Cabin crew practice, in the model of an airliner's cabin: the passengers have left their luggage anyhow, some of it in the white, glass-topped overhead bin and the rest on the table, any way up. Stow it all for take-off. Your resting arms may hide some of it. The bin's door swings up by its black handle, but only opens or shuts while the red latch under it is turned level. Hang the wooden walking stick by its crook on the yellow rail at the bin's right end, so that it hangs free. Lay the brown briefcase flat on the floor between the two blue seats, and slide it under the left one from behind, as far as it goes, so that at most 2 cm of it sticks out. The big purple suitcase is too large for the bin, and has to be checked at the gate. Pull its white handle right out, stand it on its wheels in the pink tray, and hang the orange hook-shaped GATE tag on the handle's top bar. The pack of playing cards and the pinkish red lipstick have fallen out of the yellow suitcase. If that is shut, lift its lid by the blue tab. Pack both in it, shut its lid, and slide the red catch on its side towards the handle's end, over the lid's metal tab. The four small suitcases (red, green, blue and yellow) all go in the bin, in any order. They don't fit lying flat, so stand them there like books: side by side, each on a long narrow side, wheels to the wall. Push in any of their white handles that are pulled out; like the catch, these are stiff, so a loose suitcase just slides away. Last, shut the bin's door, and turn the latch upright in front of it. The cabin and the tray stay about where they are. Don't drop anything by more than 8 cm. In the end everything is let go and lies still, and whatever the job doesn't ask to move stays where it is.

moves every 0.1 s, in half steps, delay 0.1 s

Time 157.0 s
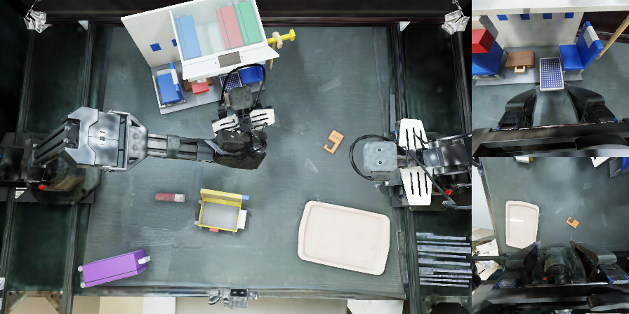C580 R567671276467594500500500600062 L494710327480559578596498526051

L501490502506504501490
L501492504506504501490
L501492504
L500494503
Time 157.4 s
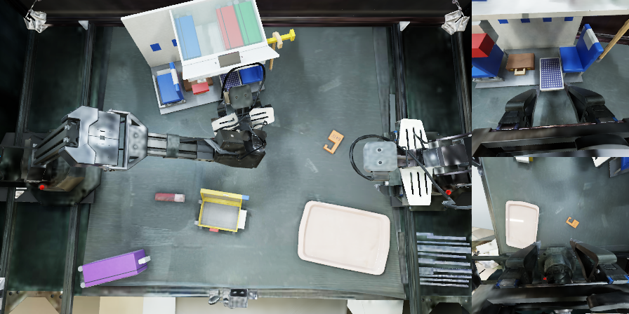C580 R567671276467594500500500600062 L494709327480557579597498525051

L501494502
L500494500
L500494503
L500496500
hold
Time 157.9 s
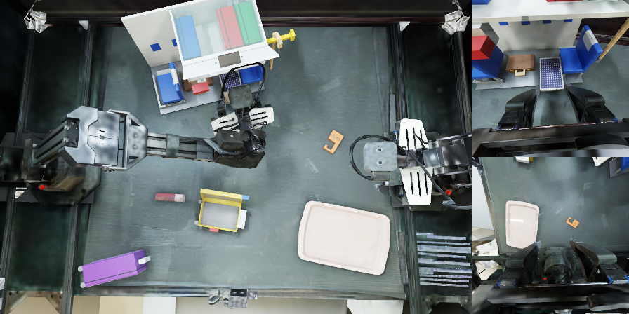C580 R567671276467594500500500600062 L493709328480557580597499525051

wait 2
L495506511497500500490
L489516520
L487520524496500498490
L487514524
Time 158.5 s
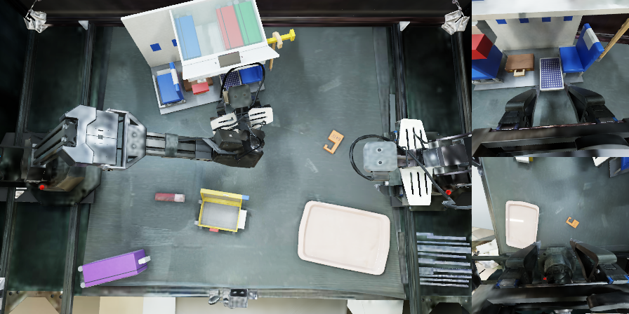C580 R567671276467594500500500600062 L493710328482558579597498524051

L486510522497496500490
L488510518
L487512516497498500490
L487510516
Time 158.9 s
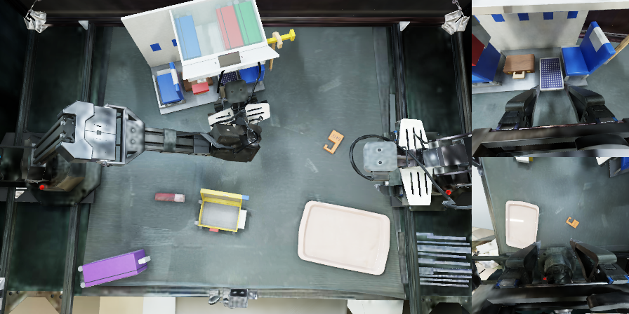C580 R567671276467594500500500600062 L491712331482559579597498524051

L487510516
L487510519498498501490
L490506514
L494504512
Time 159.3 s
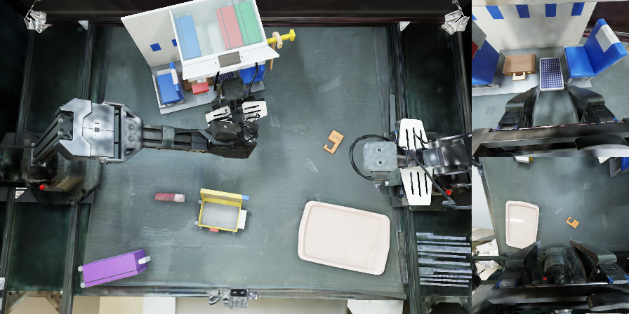C580 R567671276467594500500500600062 L490713332482560578597498524051

L496502508
L497500507
L497500507
L495502506
L496502505
L498502504
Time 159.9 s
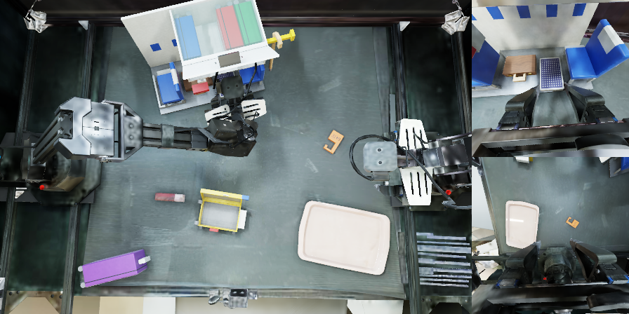C580 R567671276467594500500500600062 L489714333481560578597498525051

hold
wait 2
L493500497
L490500497
L488502496
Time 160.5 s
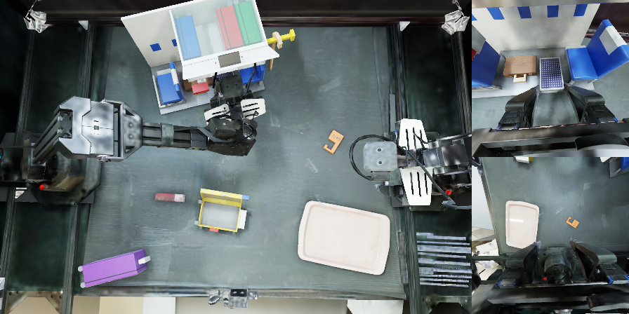C580 R567671276467594500500500600062 L489714334481560578597499525051

L487500495
L485500493
L488500494
L487500492
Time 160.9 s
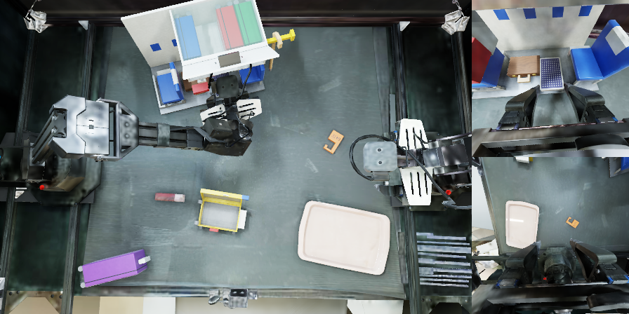C580 R567671276467594500500500600062 L486714333481560578597499525051

L484502492
L486502490
L486500490
L486502490
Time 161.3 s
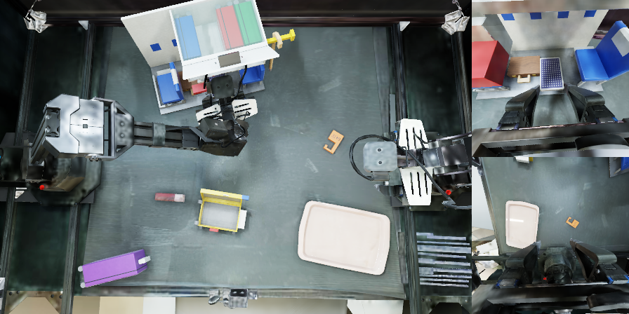C580 R567671276467594500500500600062 L483714333480560577597499525051

L486502490
L488502489
L488500489
L488502489
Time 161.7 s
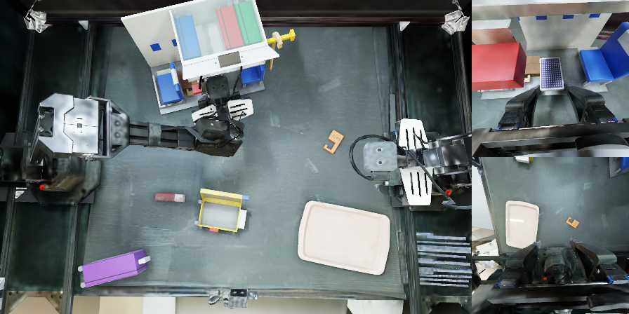C580 R567671276467594500500500600062 L481713333480560577597499526051

L486502488
L486504488
L486504488
L488502489
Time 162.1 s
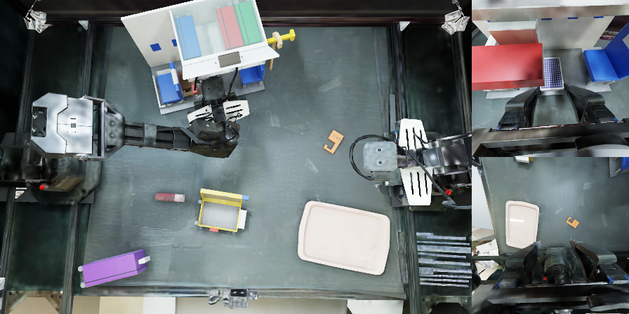C580 R567671276467594500500500600062 L478713332480560577597498526051

L485502489
L486504490
L488504489
L485504489
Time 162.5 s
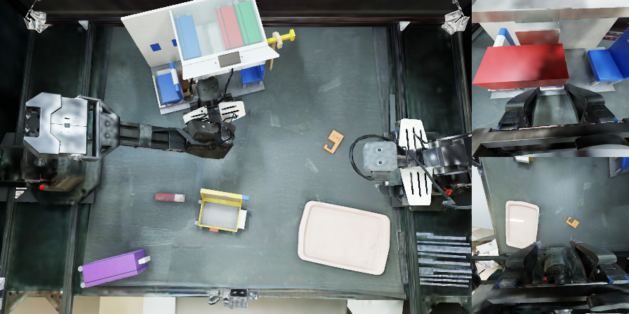C580 R567671276467594500500500600062 L476713331481560577597498526051

L486504488
L485504489
L485504489
L485506489
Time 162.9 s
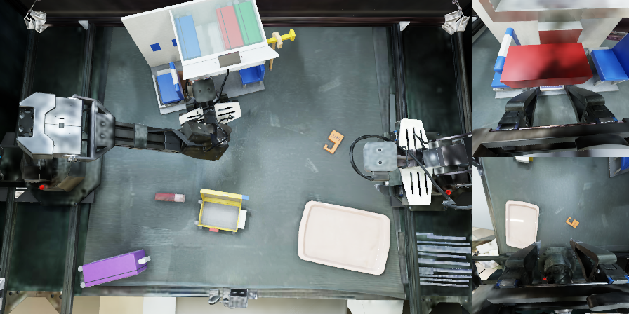C580 R567671276467594500500500600062 L473713331481560577597498526051

L485506489
L483506490
L486504490
L483506490
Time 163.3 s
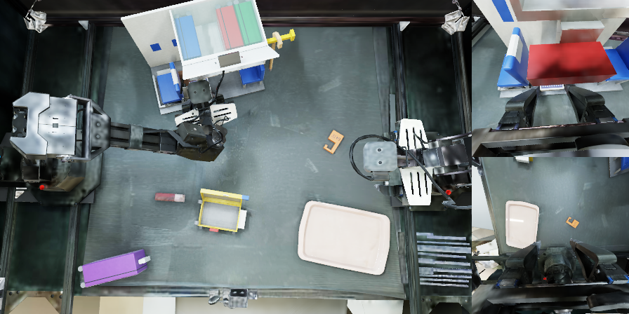C580 R567671276467594500500500600062 L471713330481560577597498526051

L483506490
L483506490
L487506492
L493506493
